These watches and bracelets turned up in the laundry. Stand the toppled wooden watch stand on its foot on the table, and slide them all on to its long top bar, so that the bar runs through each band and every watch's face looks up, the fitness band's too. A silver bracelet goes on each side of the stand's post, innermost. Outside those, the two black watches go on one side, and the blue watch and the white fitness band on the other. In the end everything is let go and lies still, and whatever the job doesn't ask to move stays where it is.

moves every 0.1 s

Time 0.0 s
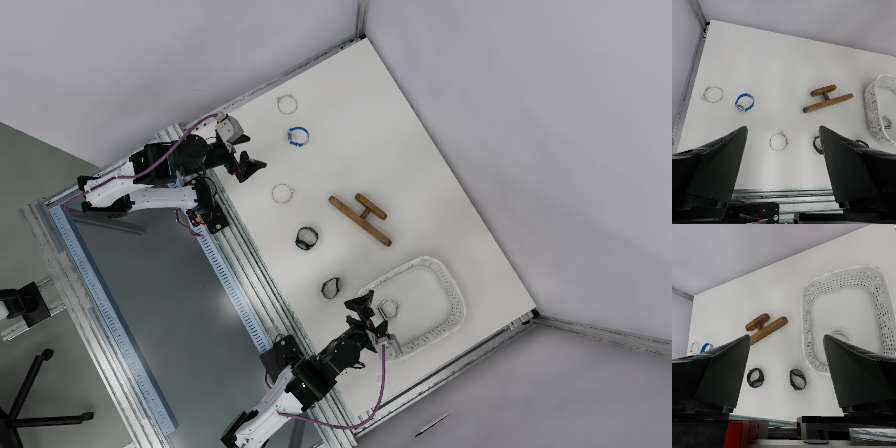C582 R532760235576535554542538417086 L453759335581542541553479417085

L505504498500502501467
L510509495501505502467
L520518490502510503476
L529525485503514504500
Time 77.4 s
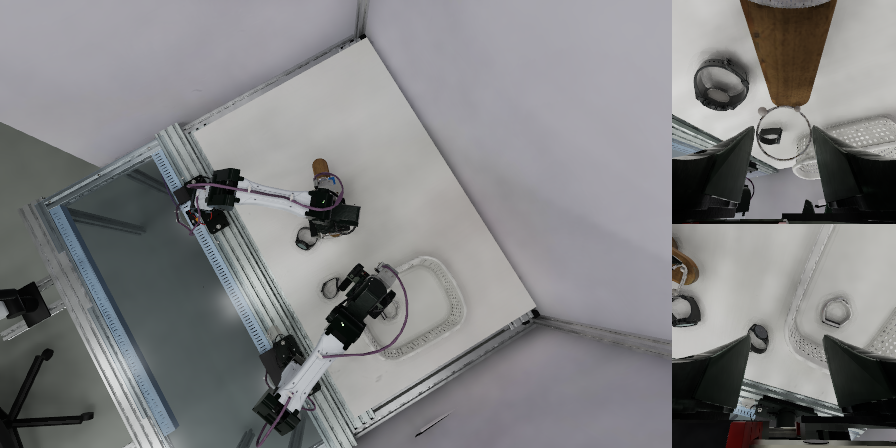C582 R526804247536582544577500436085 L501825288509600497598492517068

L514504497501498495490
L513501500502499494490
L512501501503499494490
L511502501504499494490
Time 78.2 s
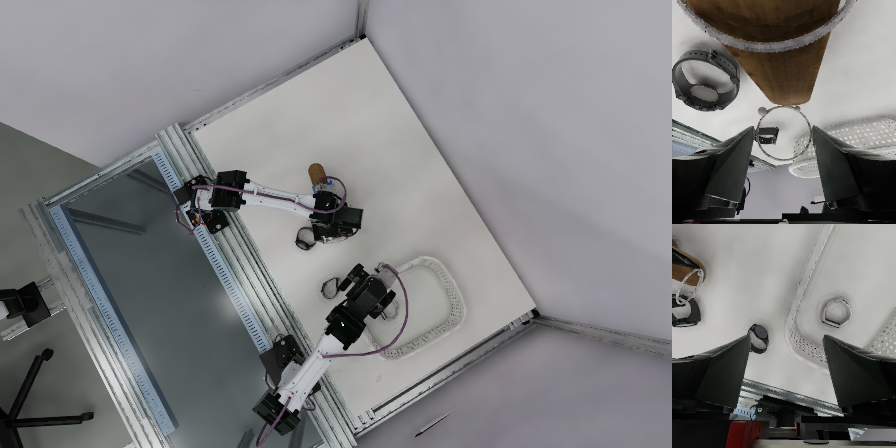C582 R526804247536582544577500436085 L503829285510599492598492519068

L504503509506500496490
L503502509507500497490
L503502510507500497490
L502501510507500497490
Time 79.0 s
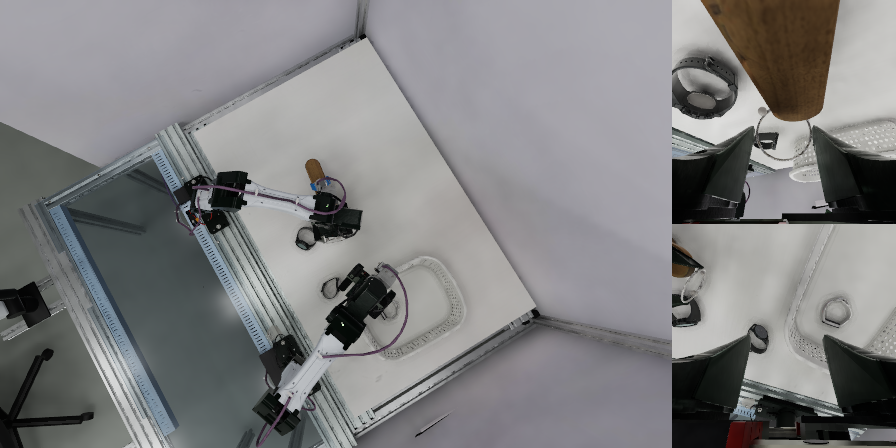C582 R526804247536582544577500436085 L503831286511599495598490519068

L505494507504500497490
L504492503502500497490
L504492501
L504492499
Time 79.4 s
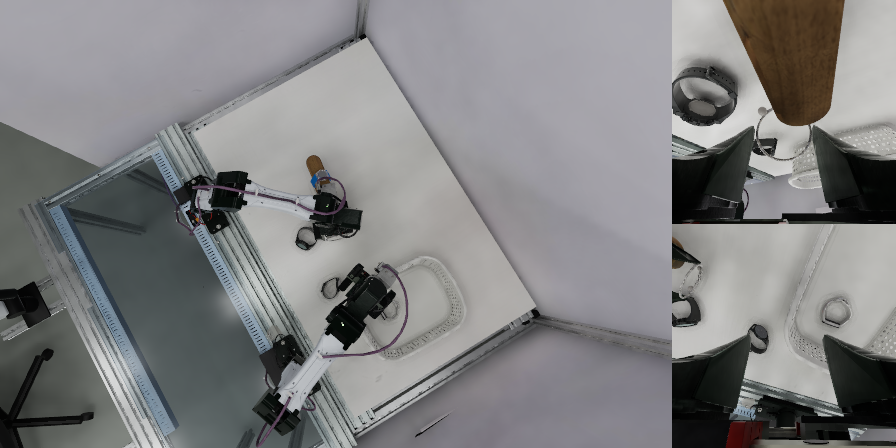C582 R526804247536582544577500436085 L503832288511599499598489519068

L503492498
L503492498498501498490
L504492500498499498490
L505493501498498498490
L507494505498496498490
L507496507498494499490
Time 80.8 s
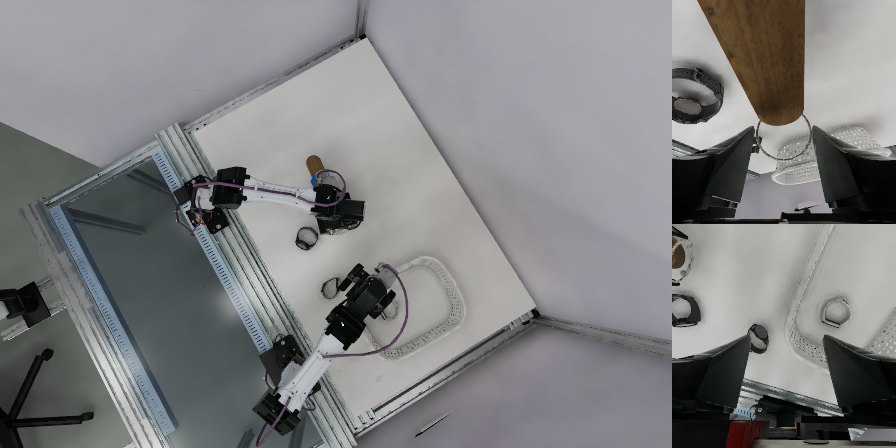C582 R526804247536582544577500436085 L508829293515599499595486528068

L500510502499496504490
L499510500499497503490
L498510499499497503490
L498510499499497503490
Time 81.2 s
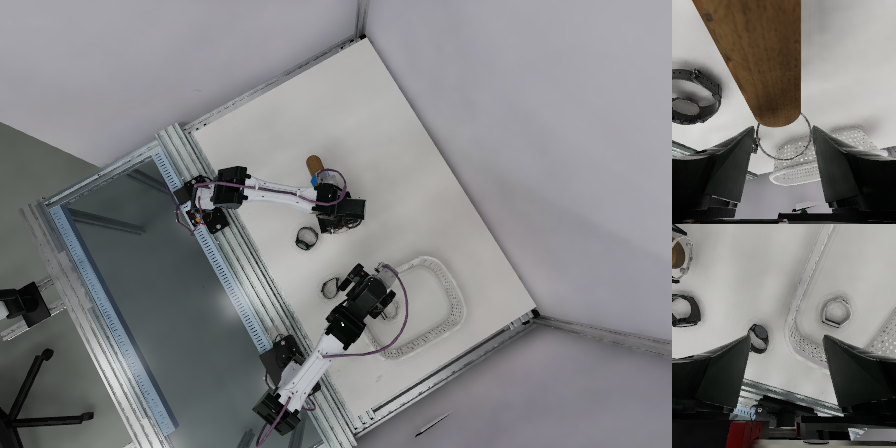C582 R526804247536582544577500436085 L508829294515599499595486529068

L498510499499497503490
L498509499499498503490
L498508498500499503490
L498505499
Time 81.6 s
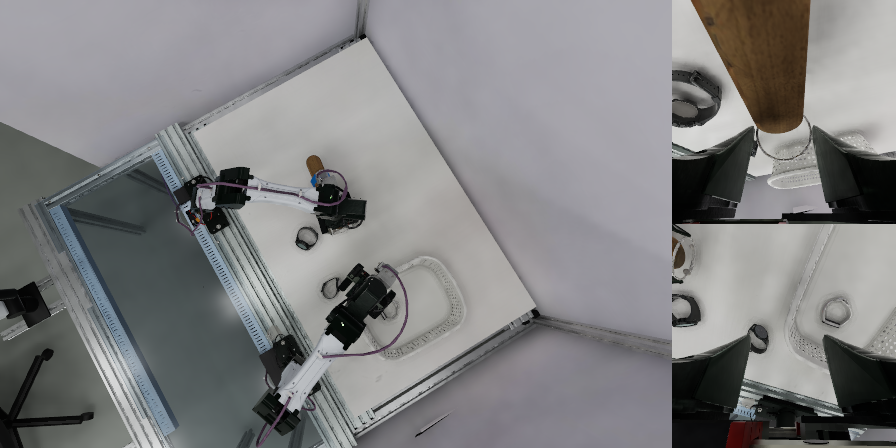C582 R526804247536582544577500436085 L508831294513599499594488531068

L498501498
L499498498
L499498498
L499498498
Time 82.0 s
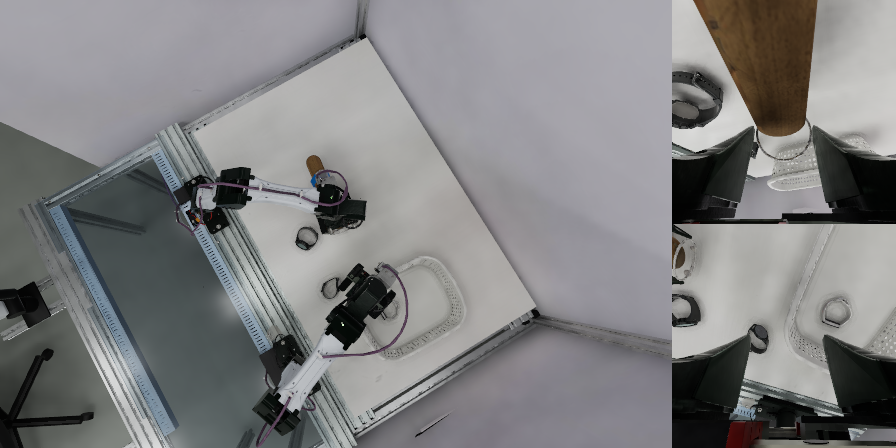C582 R526804247536582544577500436085 L508832294512599499594489532068

L500498498
L500498499
L501498499
L501498499
L501498499
L501498500
L500498502499500500490
L499499504
L497499507499500502490
L495500511499500502490
L494500515498500503490
L493500517498501503490
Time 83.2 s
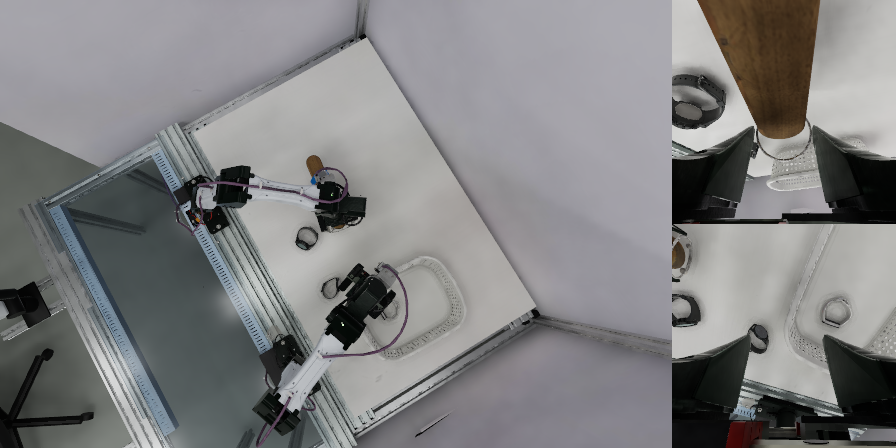C582 R526804247536582544577500436085 L507832297510599499594491533068

L492500517498502504490
L491500516499502504490
L491500515499503504490
L492500514499503503490
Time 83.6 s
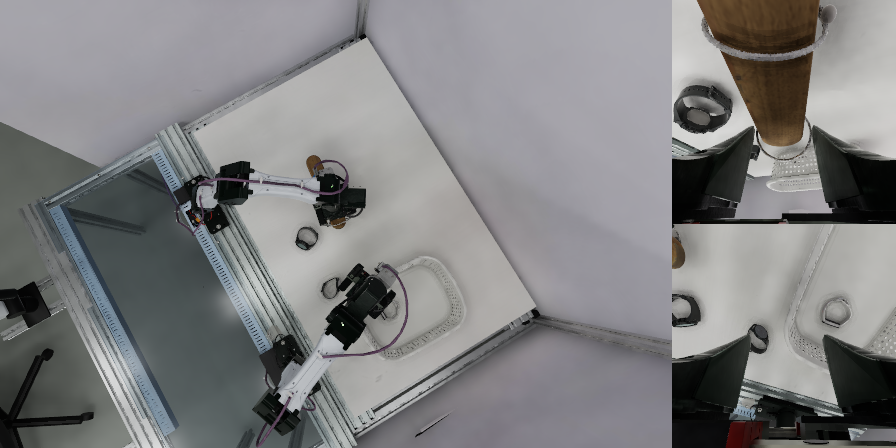C582 R526804247536582544577500436085 L505832301507600498594495534068

L492500515498503503490
L492500515498502503490
L492500515498502503490
L491500515499502503490
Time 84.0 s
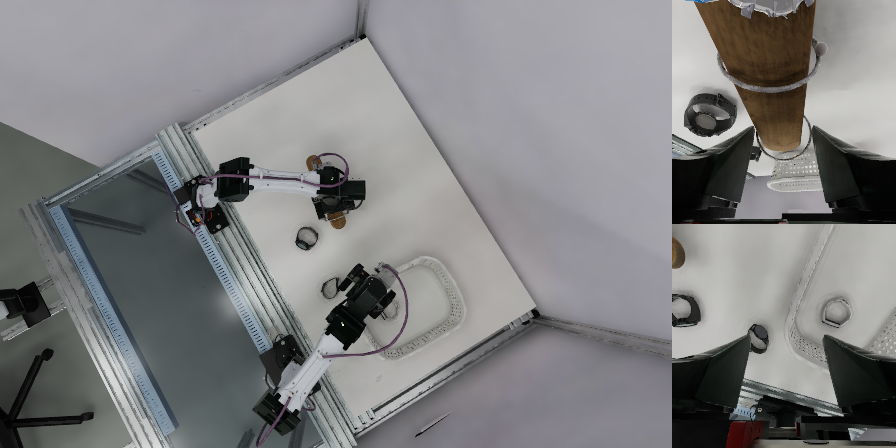C582 R526804247536582544577500436085 L504832306504600497594497534068

L491499514499503503490
L491499514499503503490
L491499515498503503490
L491499515498502503490
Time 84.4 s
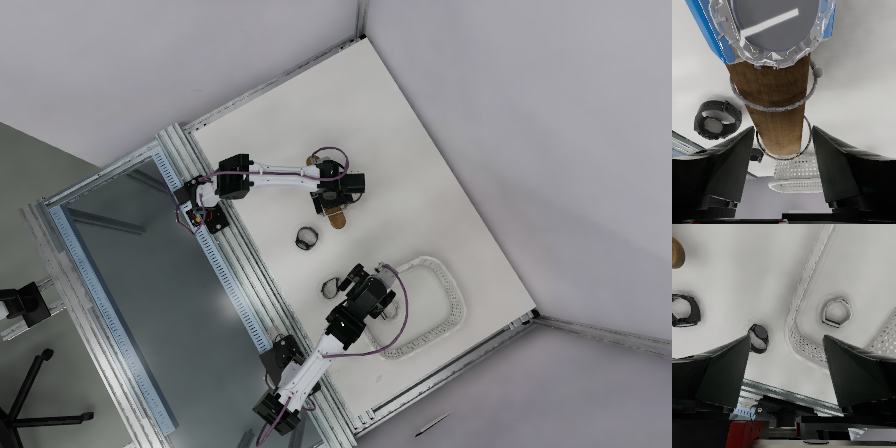C582 R526804247536582544577500436085 L502832310502600496594500534068

L492499515498502503490
L492500515499503503490
L492500514499503502490
L491501514499503503490
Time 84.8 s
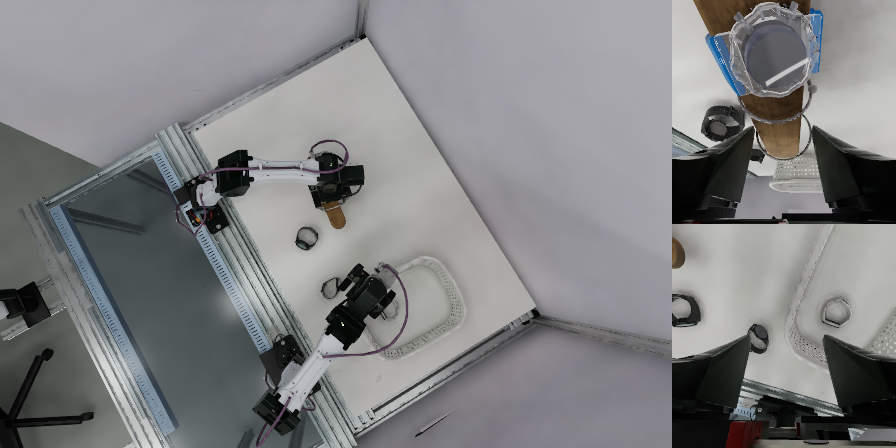C582 R526804247536582544577500436085 L500831314500600495594501533068

L490501515499502503490
L490501515499502503490
L492502511499502502490
L492501509499503502490
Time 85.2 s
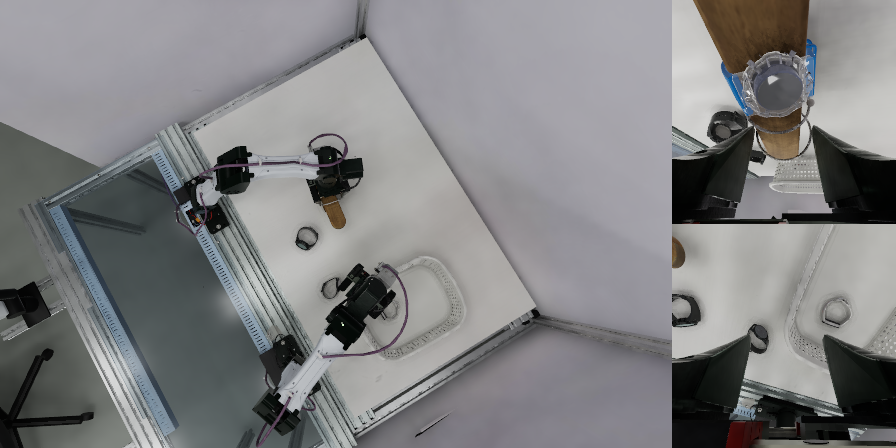C582 R526804247536582544577500436085 L499831318499600495594503533068

L493501508499503502490
L492501508499502502490
L493503508499502502490
L494504506
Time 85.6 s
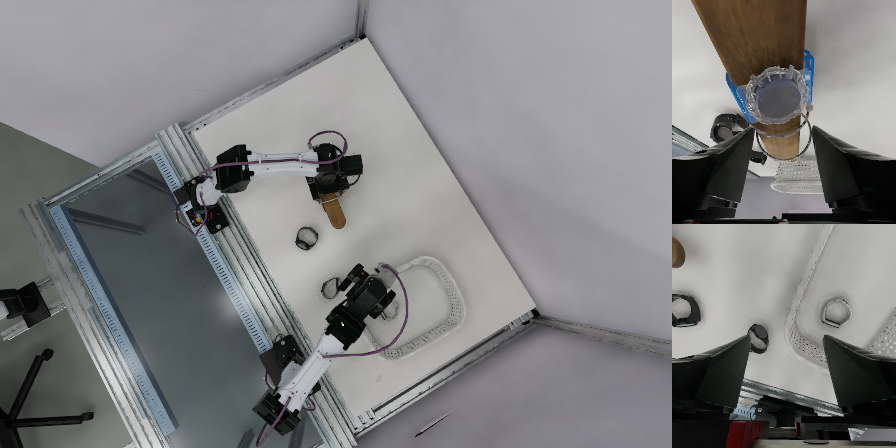C582 R526804247536582544577500436085 L498831319498600495594504533068

L494506504
L495507502
L495507502
L495507502
L495507502
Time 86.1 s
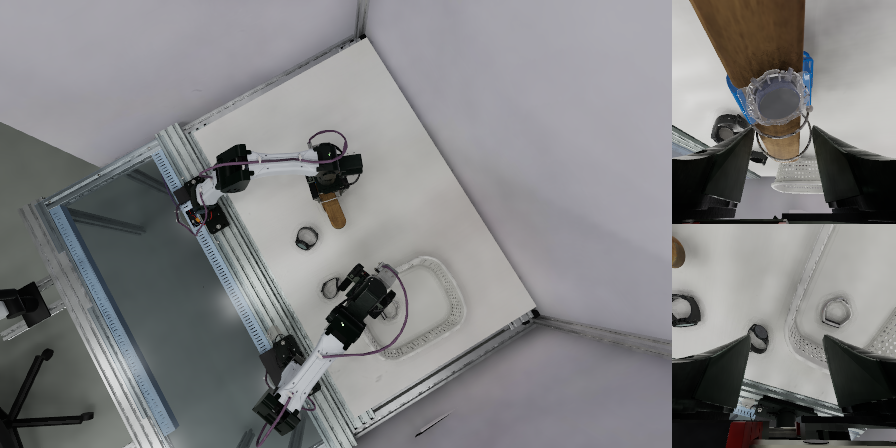C582 R526804247536582544577500436085 L498831320498600494595504532068

L495507502
L496507502
L497505501
L500503500
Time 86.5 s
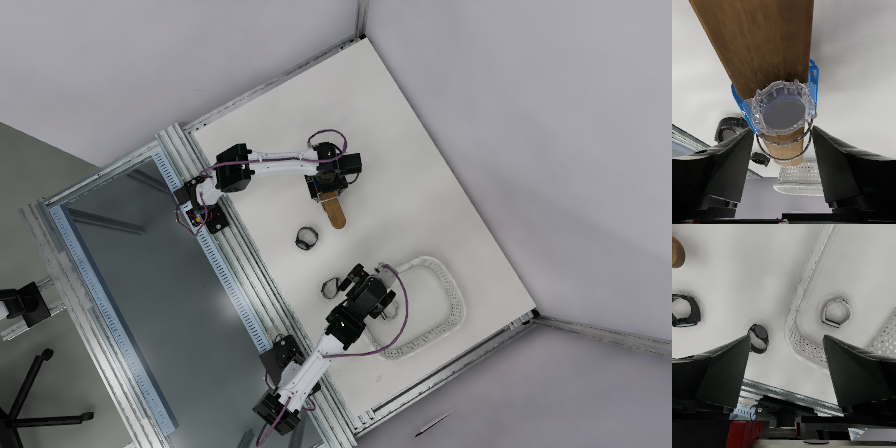C582 R526804247536582544577500436085 L497833320497600494595505531068

hold
hold
hold
hold
hold
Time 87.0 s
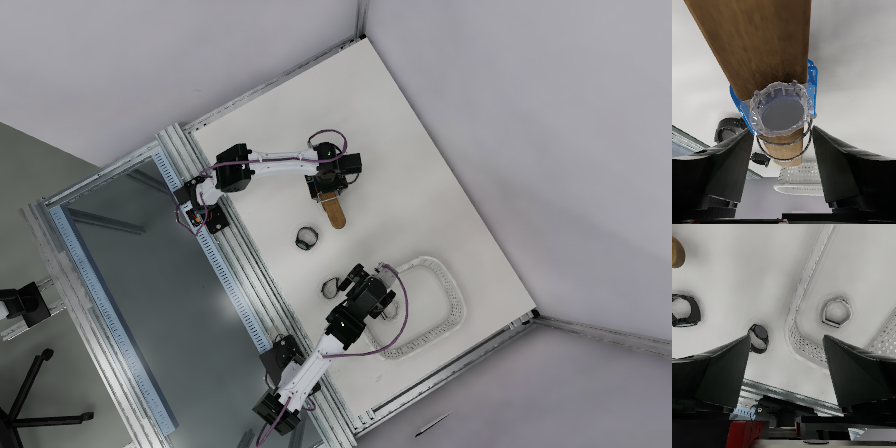C582 R526804247536582544577500436085 L497833320497600494595505531068

R502500498500501500500 L499501500500500501518
R505500495500503500500 L499501500500500501518
R513500486500506500500 L500495500500500500516
R519500480500510500500 L500488501
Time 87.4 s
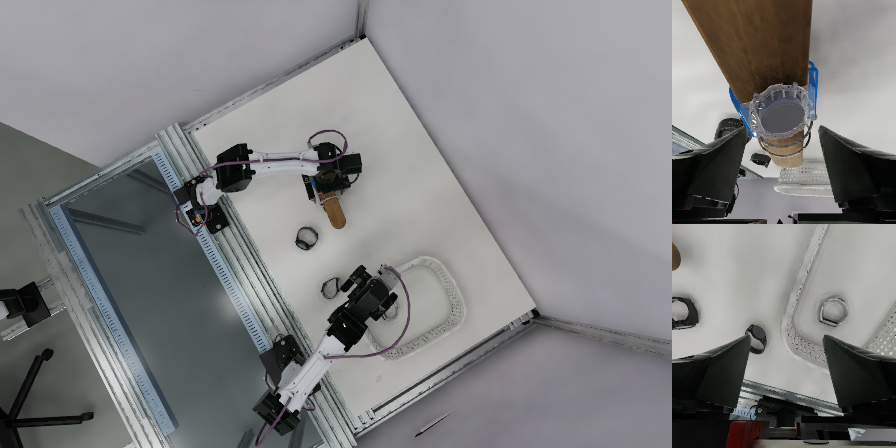C582 R529804245538582543574501433085 L497833320497600494595505531084

R524500473500512500500 L501473501
R525500471500513500500 L502459501
R523500471500513500500 L502452501
R522500473500512500500 L498455500
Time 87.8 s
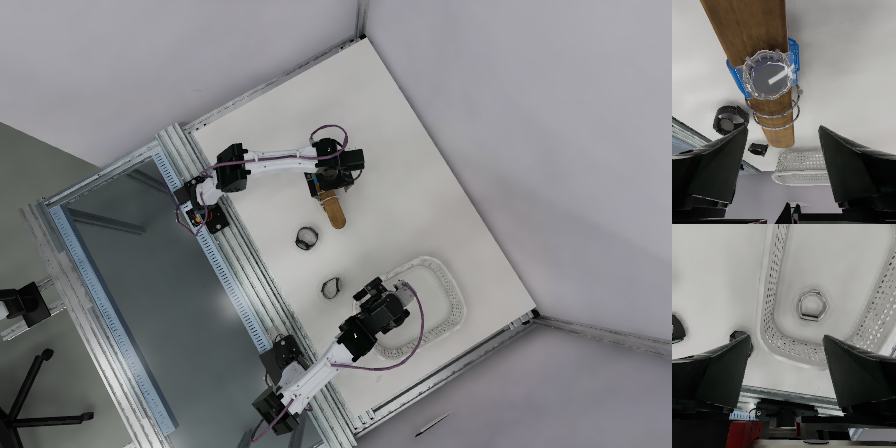C582 R537804236543582537564501423085 L500823321501600494595501531084

R516500480500509500500 L491472496500502504500
R511500485500507500500 L488486492501504506500
R505500493500503500500 L486497484505509506500
R502500497 L487501477508514504500
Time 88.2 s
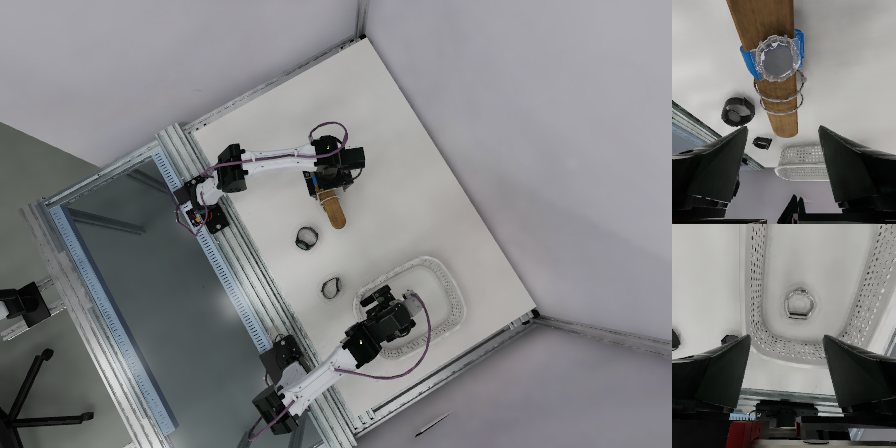C582 R541804231546582534558501419085 L498819319498600495596504528084

L488498470511518502500
L487496469513520501500
L487487473514521498500
L488478478515520496500
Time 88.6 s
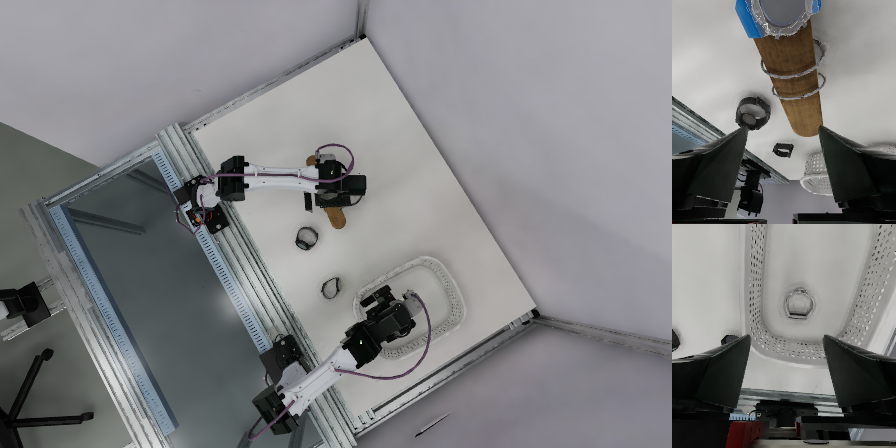C582 R541804231546582534558501419085 L495822308493600504599507509084

L487470480516521495500
L486464481516521494500
L483464481517522494500
L482463481517522494500
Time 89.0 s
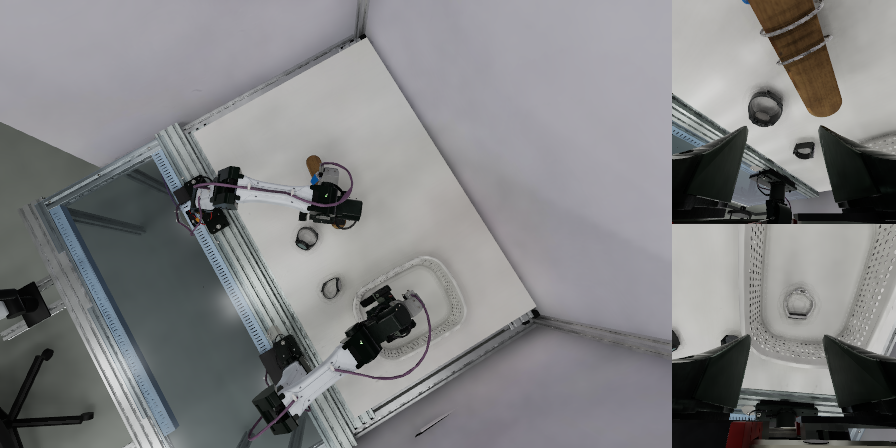C582 R541804231546582533558501419085 L492818299497599517599505488084

L482470482518523493500
L480477482518524493500
L480495485518523493500
L482510487517522492500
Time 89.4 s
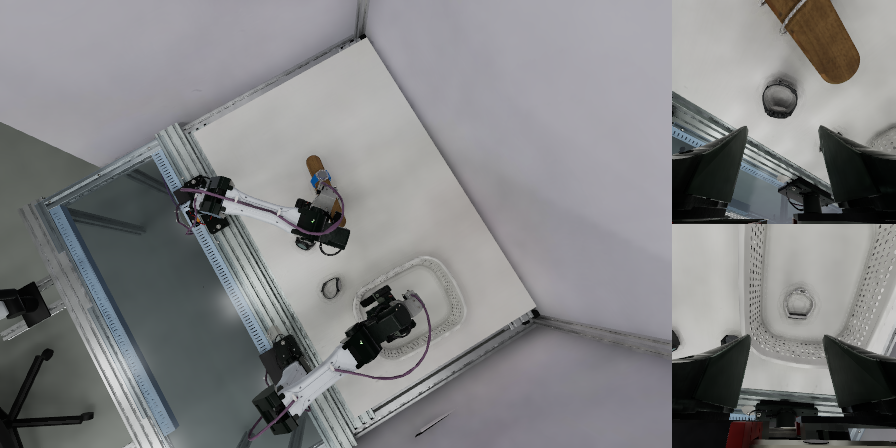C582 R541804231546582533558501419085 L485816290504595530594507465084

L493509494513515491500
L502511497509511490500
L510508499506508488500
L508510501506506489500
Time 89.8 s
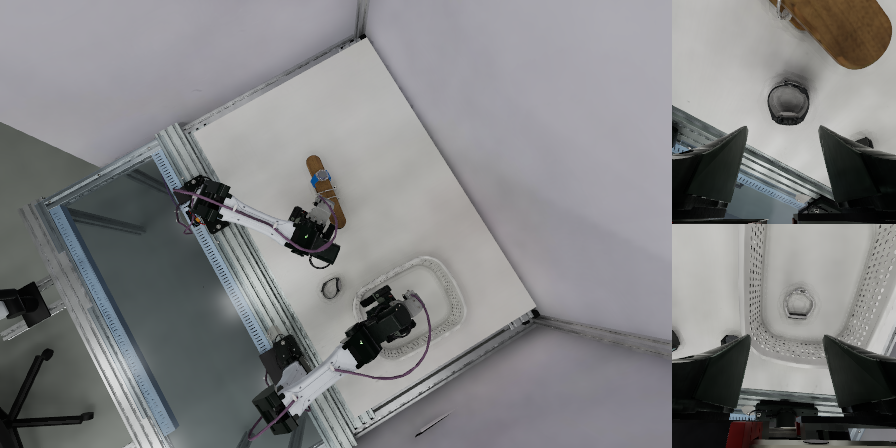C582 R541804231546582533558501419085 L481825288508593536589510455084

L507507499505506490500
L508502497504506489500
L508497498503505490500
L507495499503504491500
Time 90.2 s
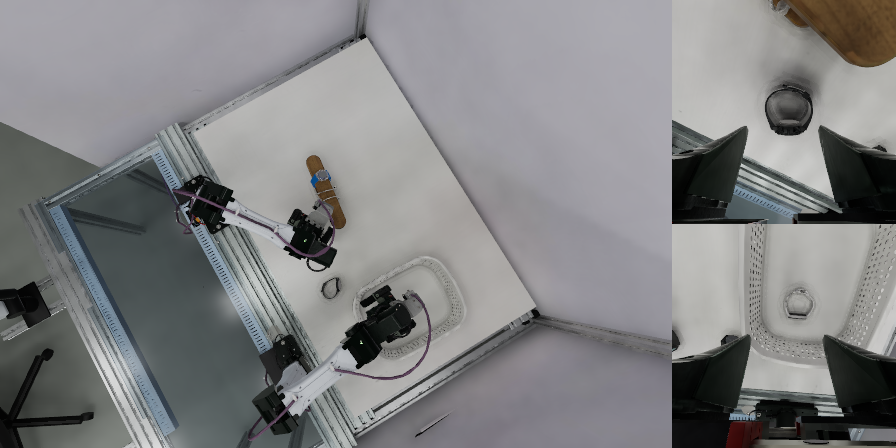C582 R541804231546582533558501419085 L481831287511592538587510452084

L508492500503503491500
L507493500503503491500
L505494500503503492500
L505494500503503492500
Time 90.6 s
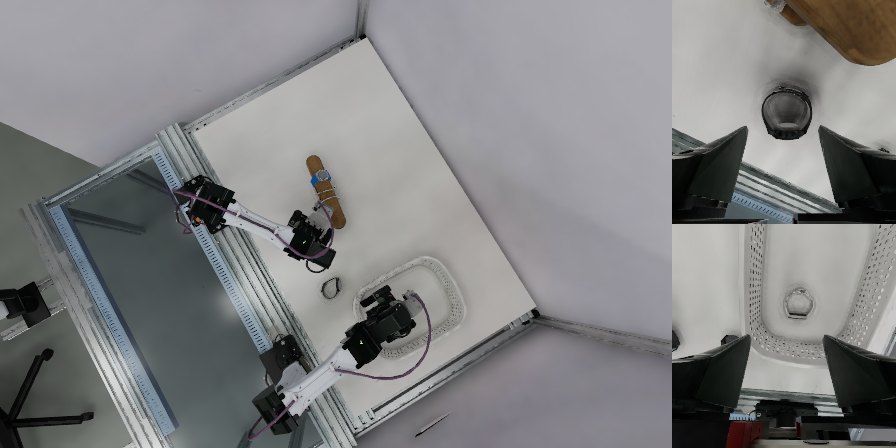C582 R541804231546582533558501419085 L481833287513591539587509451084

L506492500503503492500
L506490501503502492500
L506487501503502493500
L506486502503502493500
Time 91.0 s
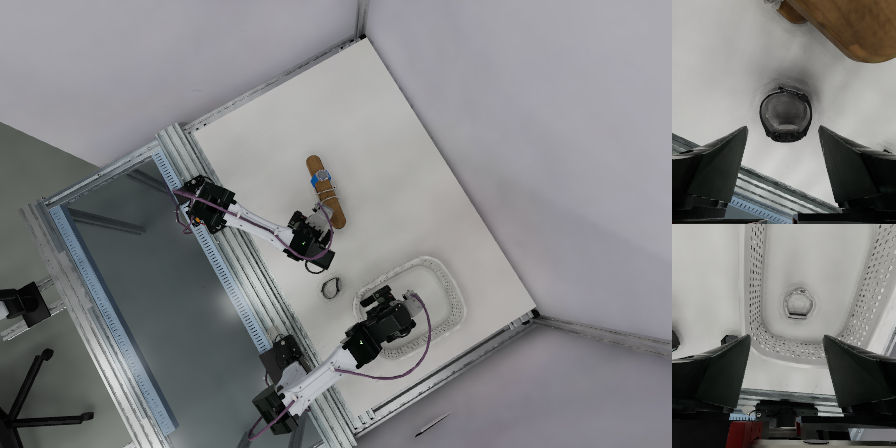C582 R541804231546582533558501419085 L481835286514591539586508450084

L506485502502502493500
L506485502502502494500
L505485502502501494500
L504487501502501494500
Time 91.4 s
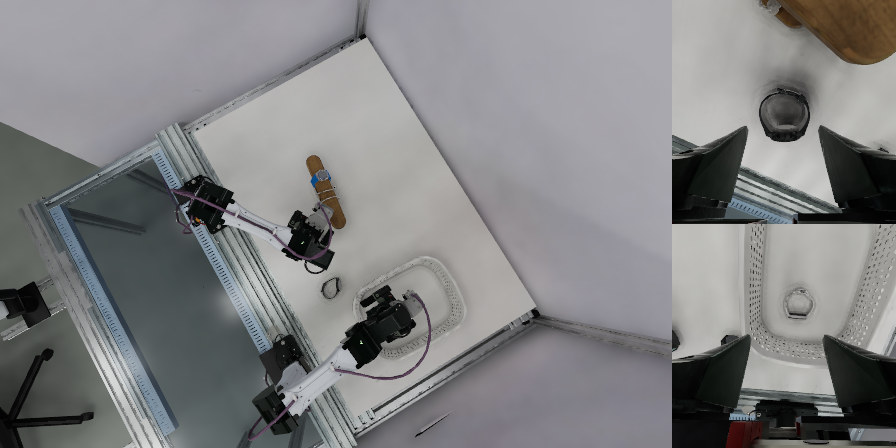C582 R541804231546582533558501419085 L482833287517590539586506449084

L503490501502501496500
L502496501
hold
L500502501
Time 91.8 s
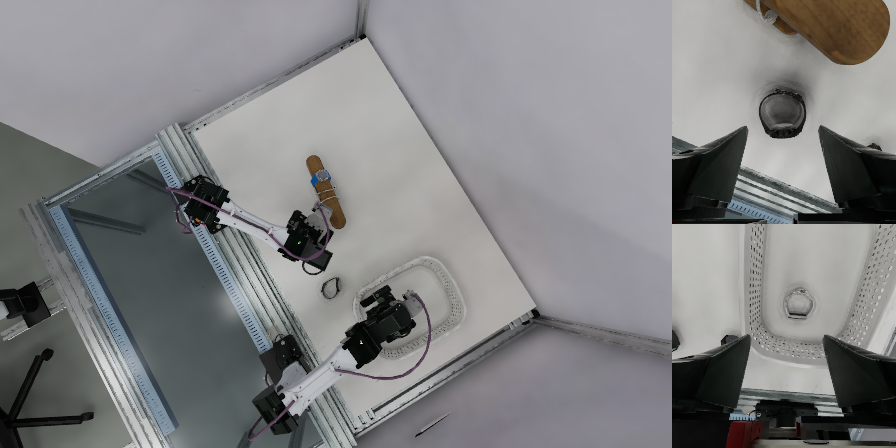C582 R541804231546582533558501419085 L482830287520589541586504449084

L500503500
L500503500
L500502499
L500502499
L500502499
L500502500
L500502500
L500502499
L499506499
L498510499
L498514500
L498518501
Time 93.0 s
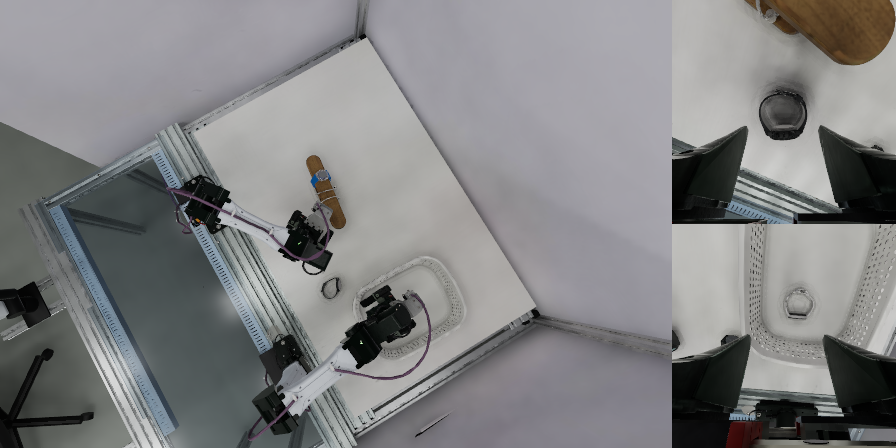C582 R541804231546582533558501419085 L482832287520589541586505449084

L498520501
L499520501
L499520501
L500519501
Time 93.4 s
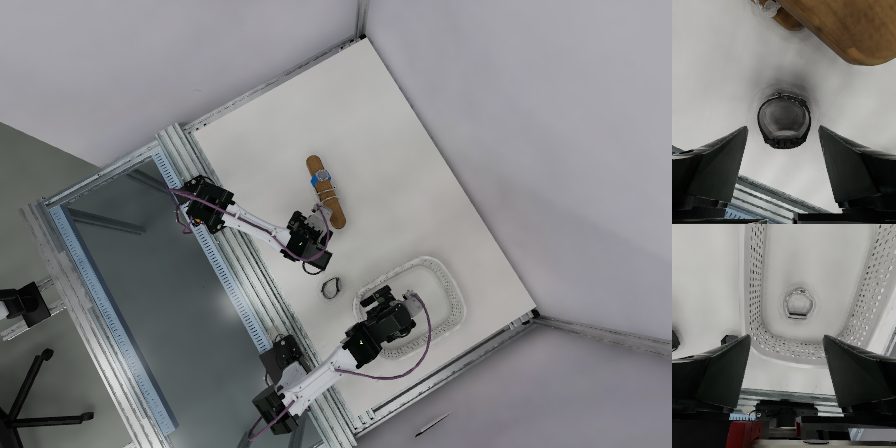C582 R541804231546582533558501419085 L481837287519589541586505449084

L500519501
L500518501
L499515501
L499514501
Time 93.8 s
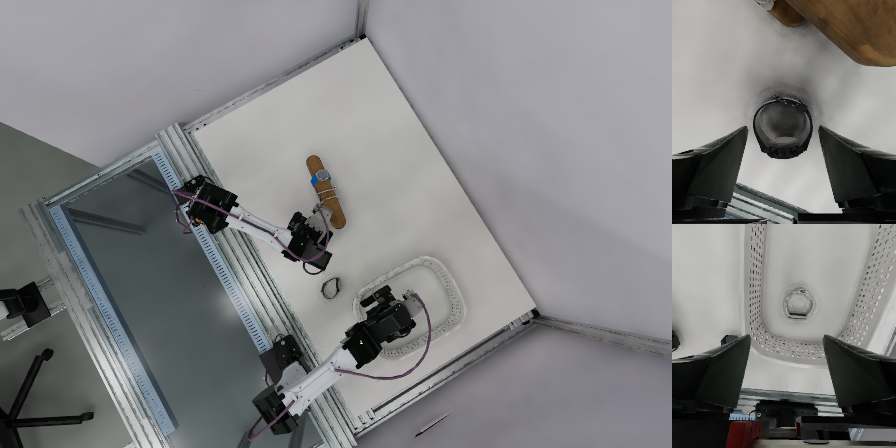C582 R541804231546582533558501419085 L482841287520589541586505449084

L499513501
L499514502
L498512502
L498511502
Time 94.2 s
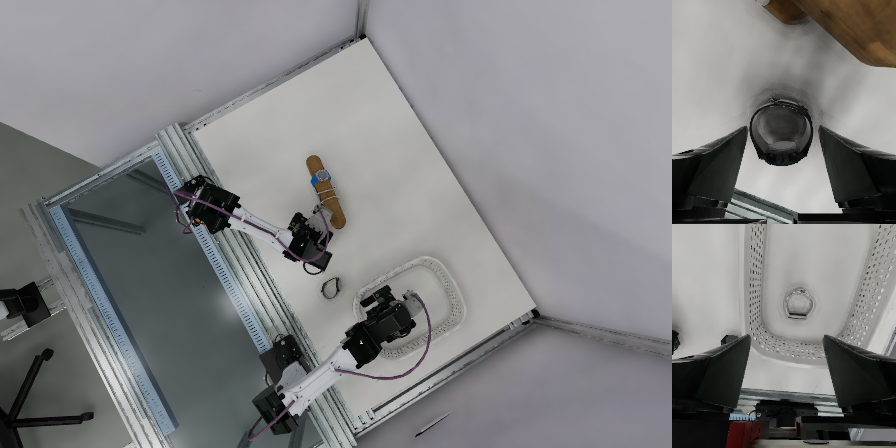C582 R541804231546582533558501419085 L482843287520589541586504449084

L498511503
L498509503
L497508503
L497506503
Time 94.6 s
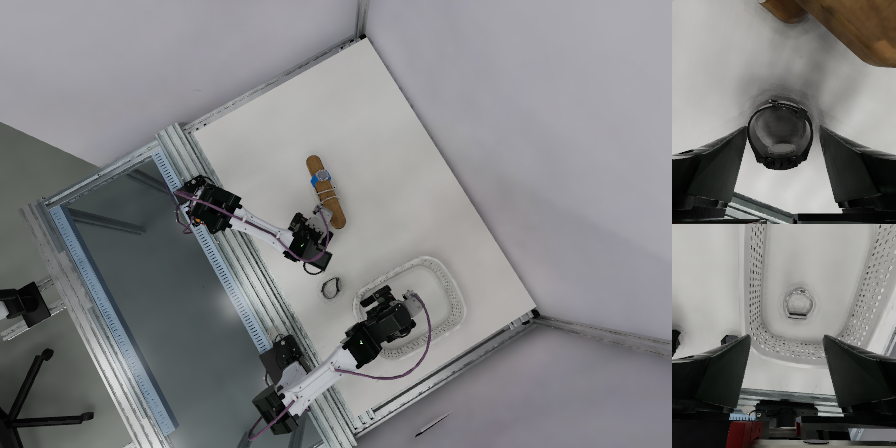C582 R541804231546582533558501419085 L482844287521589541586504448084

L497505503
L497506503501500501471
L497505503501500501471
L499503502501500501478
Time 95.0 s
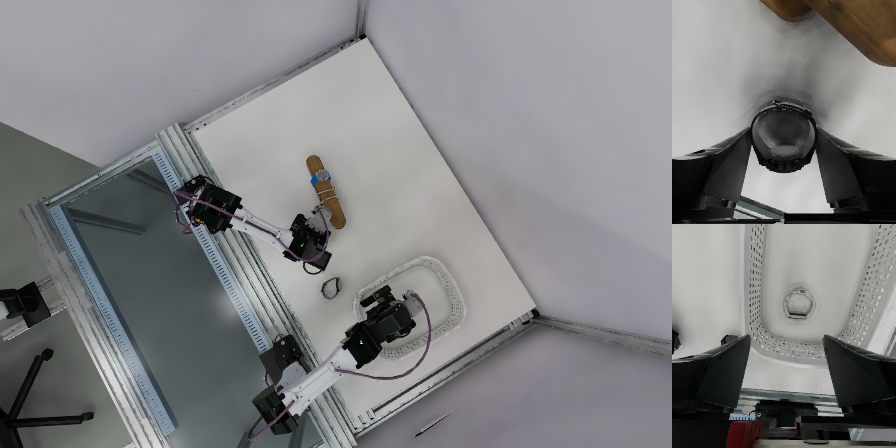C582 R541804231546582533558501419085 L482845287520589541585504448070

L499502502500499500486
L499502502500499500486
L499502502500499500486
L499502501
L499502501
L499502502
L499502501
L499502501
L499502501
L499502501
L499502502
L499502502
L499502501
L499502501
L499502501
L499502502
L499496501
L499491501
L499479501
L500467501
L499464496500504500490
L501462490499508499490
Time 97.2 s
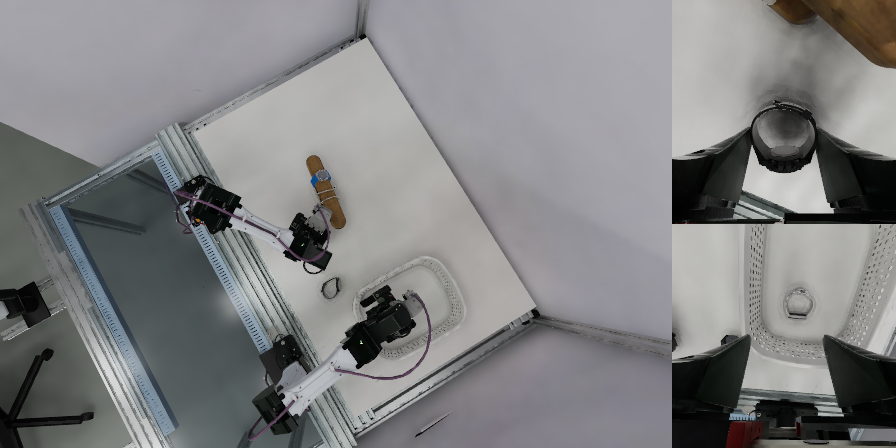C582 R541804231546582533558501419085 L481843288518589542585507448070

L500467480498515498490
L498471472497521498490
L497474464496526498490
L497478460494529498490
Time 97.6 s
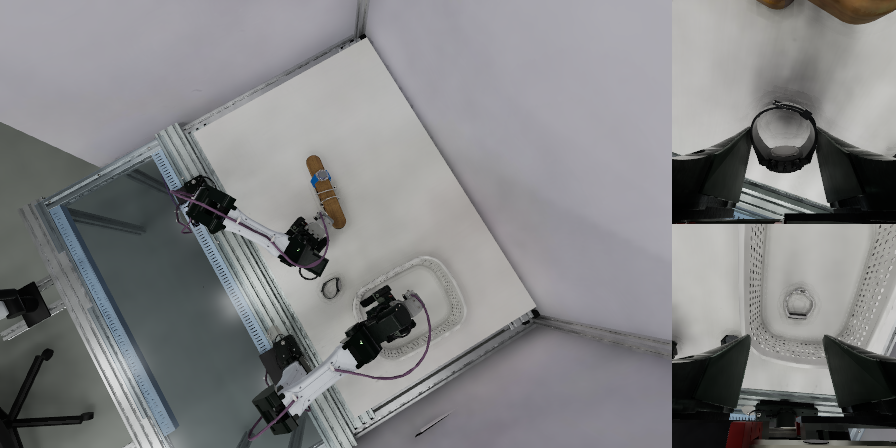C582 R541804231546582533558501419085 L479840283523589539574510434070

L497481460493530499490
L496483460493530499490
L496484459493530499490
L496484457492530499490
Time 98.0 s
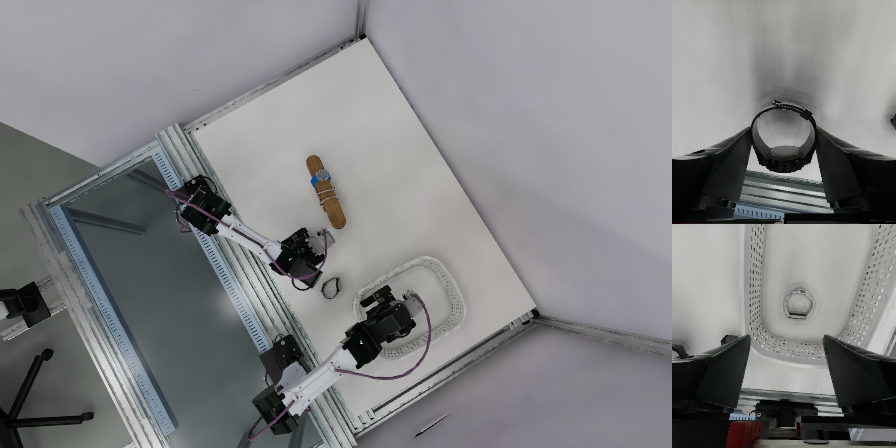C582 R541804231546582533558501419085 L477840274529591530554511416070

L497484458492530499490
L497483458491529499490
L498487464492524498490
L499491470492519498490
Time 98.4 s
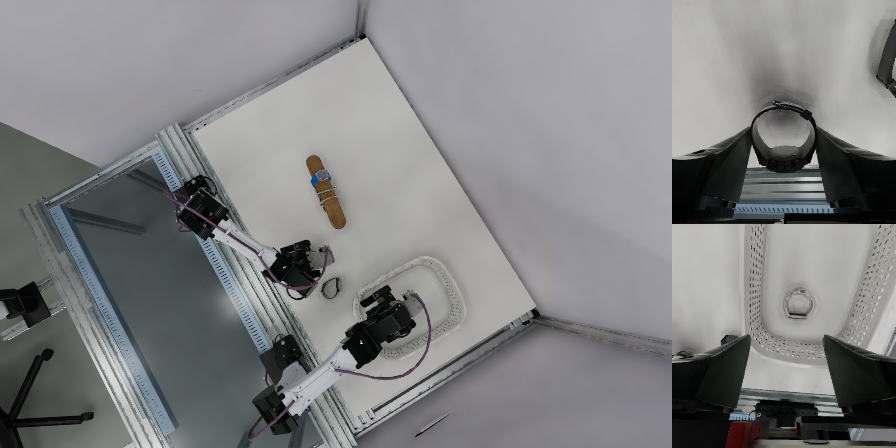C582 R541804231546582533558501419085 L475841265533592520532510406070

L500495477493513497490
L502497482493508497490
L503496484493505497490
L504496485494504497490
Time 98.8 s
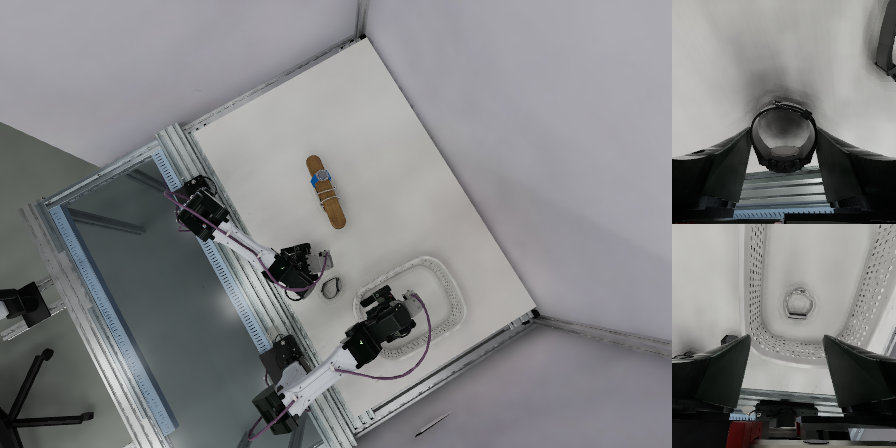C582 R541804231546582533558501419085 L475844264534593517525509404070

L504496485494503497490
L503498485494503497490
L502499486495502498490
L502500487495502498490
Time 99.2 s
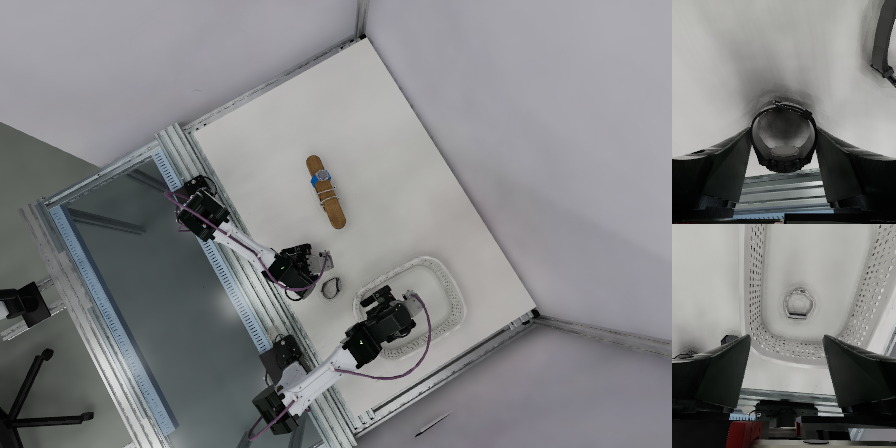C582 R541804231546582533558501419085 L476845263535592516525507403070

L501502487495502499490
L500502488496502499490
L500501488496502499490
L499501488496502500490
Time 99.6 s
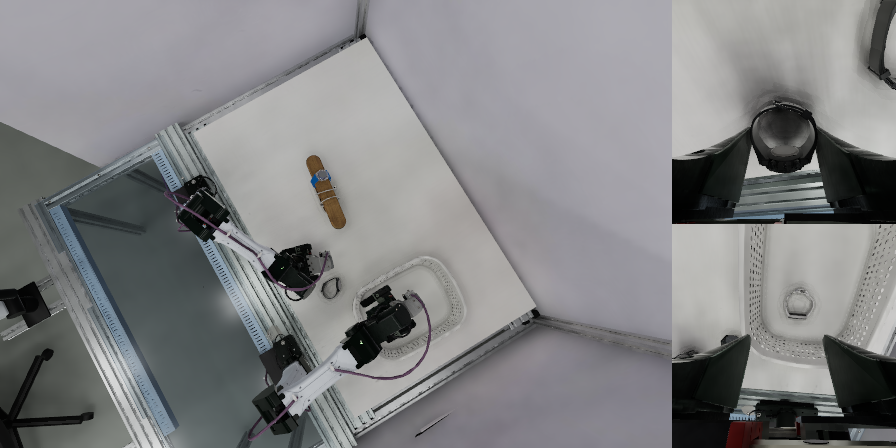C582 R541804231546582533558501419085 L476845263536592516525507403070

L499501488496502500490
L499501488496502500490
L499501488496502500490
L499501489496502500490
L498501491496502500490
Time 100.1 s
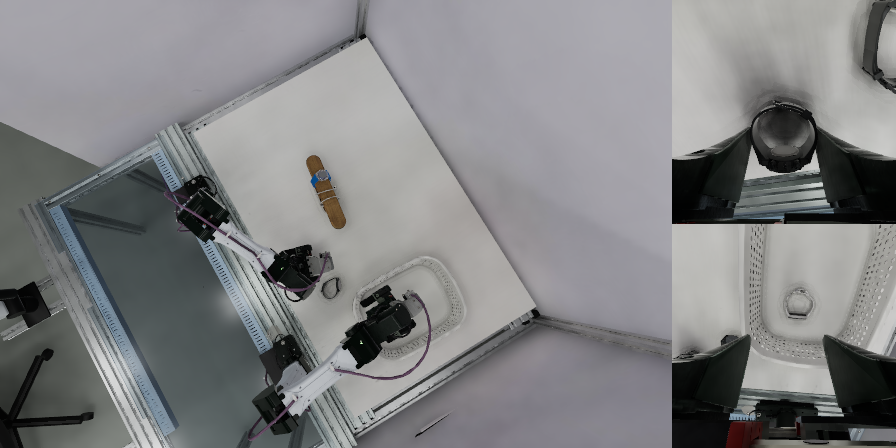C582 R541804231546582533558501419085 L477845262538591515524505403070

L498501493497501501490
L497501495
L497501496
L497501497
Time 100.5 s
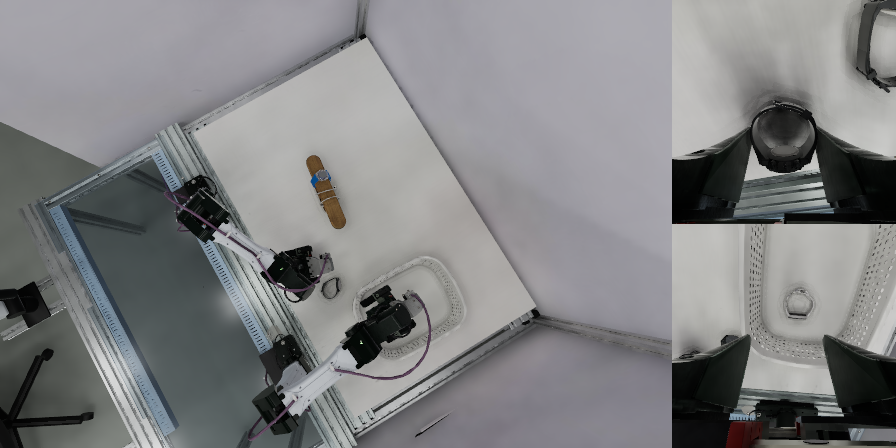C582 R541804231546582533558501419085 L477845261539591513524504403070

L497501498
L496501498
L496501499
L497501499
L497501499
L497501499
L497501499
L497501499
L497501499
L497501499
L498501500
L499501500
L499501500500500501516
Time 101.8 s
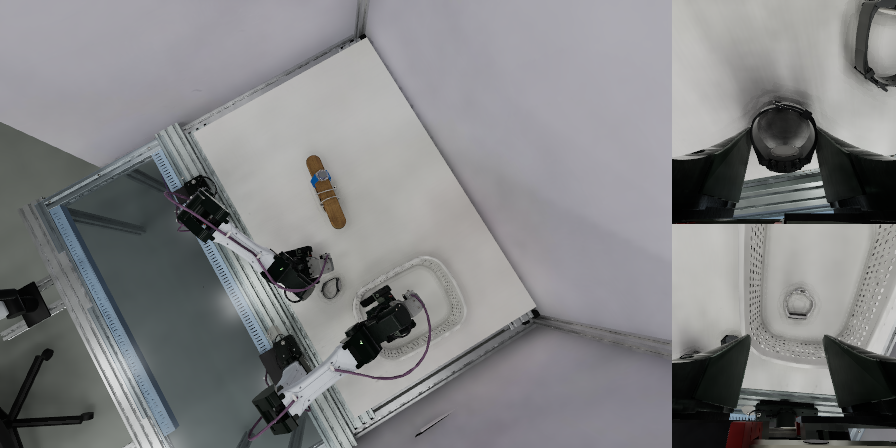C582 R541804231546582533558501419085 L477845261538592512524503403071

L499501500500500501516
L500500501501500501514
L506495506503499497500
L509494509504498496500
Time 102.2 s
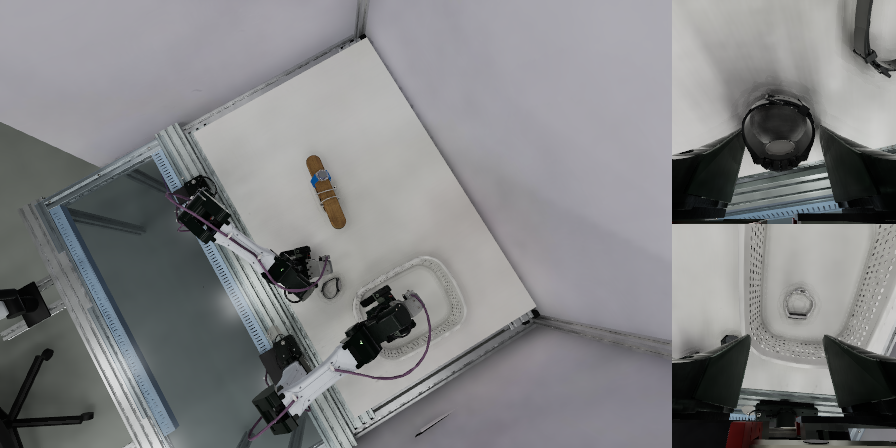C582 R541804231546582533558501419085 L474847258533594507522500402084

L509494509505498496500
L509494508504498496500
L509489506504499496500
L510483504504499496500
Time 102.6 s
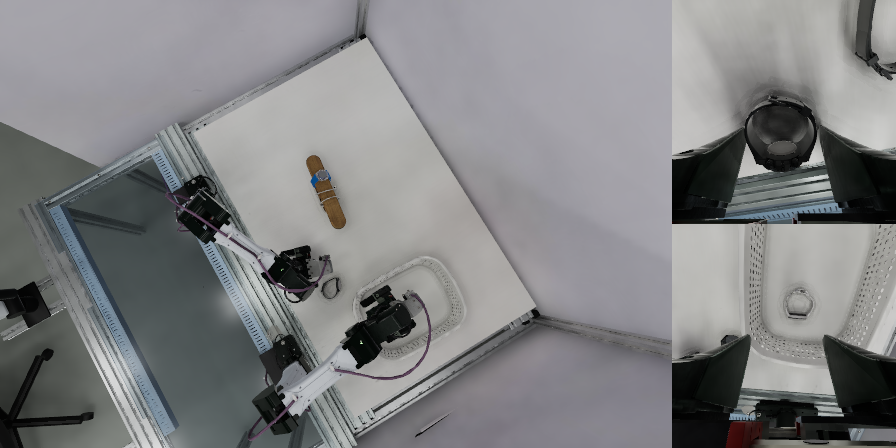C582 R541804231546582533558501419085 L475846259534594510522502403084

L512470500503499497500
L514459495501500497500
R498501501499498499500 L514453493
R495502503497495499500 L511453495
